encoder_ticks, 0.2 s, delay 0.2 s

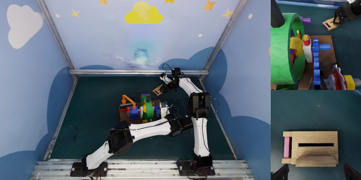R joints 6 141 121 -44 -16 -29, 574 -204 52, 40 31 -86, 62 -79 0, 87. L joints -72 131 119 -67 -54 -78, 270 -112 155, 81 14 -56, 17 -99 1, 8. Camera -132 60 879, 64 -2 -77, -1 -100 2
2115,3649,3420,1547,1864,1721,87,1226,3536,3397,1286,1432,1164,8

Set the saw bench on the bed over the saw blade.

2121,3680,3442,1553,1873,1730,88,1235,3534,3356,1336,1436,1177,0
